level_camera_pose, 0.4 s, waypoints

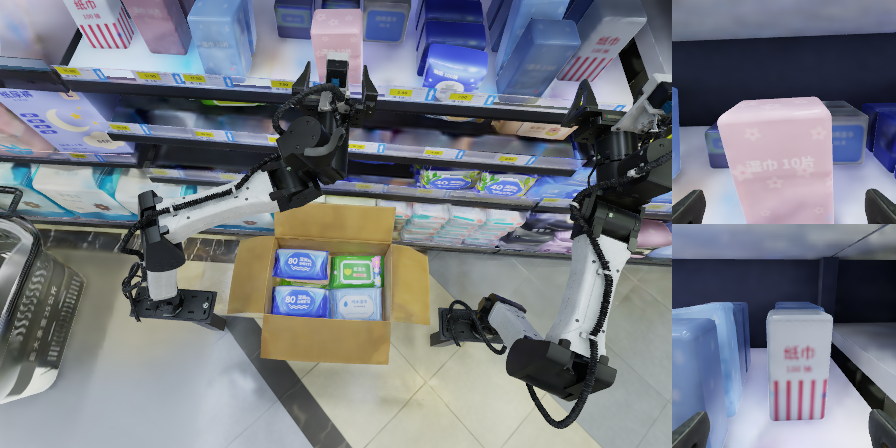R 484 470 456, 11 -19 98, 99 0 -11, 93. L 8 470 490, 6 -18 98, 100 3 -6, 93. Camera 966, 1 92 39, 100 -2 0
R621617364511481598599500489093 L502617373506482598600503494093

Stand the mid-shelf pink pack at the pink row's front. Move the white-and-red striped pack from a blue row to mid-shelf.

R626618375507482598600501493094 L502617372506482598600502494094
